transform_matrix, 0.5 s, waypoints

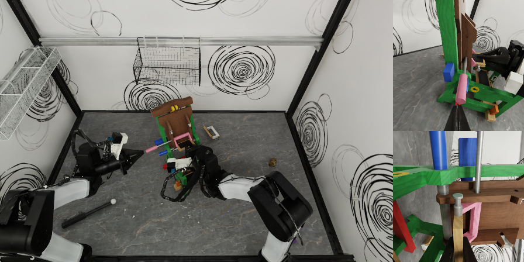R 404 -28 162, 86 44 -26, 23 12 97, 8. L 364 154 173, 54 -82 -19, -77 -57 26, 3. Camera -125 -53 897, 64 -1 -77, -1 -100 1
right matrix: -0.459 0.229 0.858 0.404 0.888 0.117 0.444 -0.028 0.002 0.966 -0.257 0.162; gripper: 0.008
left matrix: 0.324 -0.775 0.543 0.364 -0.002 -0.575 -0.818 0.154 0.946 0.264 -0.188 0.173; gripper: 0.003

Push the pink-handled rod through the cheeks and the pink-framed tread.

right matrix: -0.458 0.229 0.859 0.404 0.889 0.116 0.443 -0.028 0.002 0.967 -0.256 0.162; gripper: 0.000
left matrix: 0.317 -0.790 0.525 0.366 -0.009 -0.556 -0.831 0.146 0.949 0.258 -0.183 0.173
